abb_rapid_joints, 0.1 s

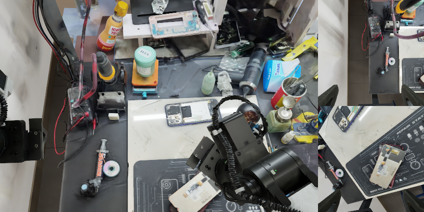R joints 26 70 63 -62 -3 64, 235 -106 169, 30 19 -93, -56 -76 -33, 94. L joints 12 77 97 -83 7 11, 279 268 303, 47 -2 -88, -2 -100 1, 94. Camera 61 17 811, 47 -2 -88, -5 -100 0
T_ROB_R: MoveAbsJ [25.9,69.8,62.9,-62.3,-2.5,64.0], vmax, fine, tool0;
T_ROB_R: g_MoveTo 94.0;
T_ROB_L: MoveAbsJ [12.1,77.2,97.5,-83.0,6.8,11.1], vmax, fine, tool0;
T_ROB_L: g_MoveTo 94.0;

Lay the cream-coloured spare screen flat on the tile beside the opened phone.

T_ROB_R: MoveAbsJ [31.4,68.7,57.8,-57.8,-1.1,79.6], vmax, fine, tool0;
